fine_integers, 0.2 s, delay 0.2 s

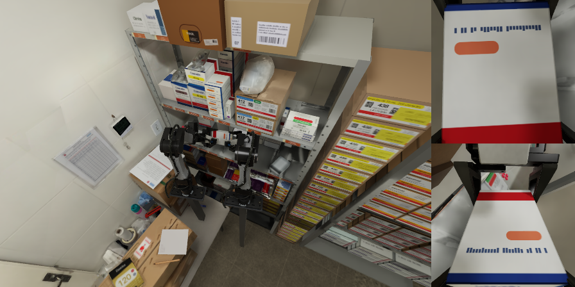R 358 -29 131, 45 83 -33, 61 -2 80, 86. L 378 70 114, 54 -70 -47, -61 5 -79, 92. Camera -394 -204 1078, 58 21 -78, 21 -97 -11
35761,-2906,13096,-12803,-21722,-17981,8572,37795,6990,11446,-14013,22018,-15699,9215

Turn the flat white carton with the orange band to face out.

36060,-3362,12869,-13155,-21875,-17966,8139,35191,9852,13855,-14382,21848,-15950,9319
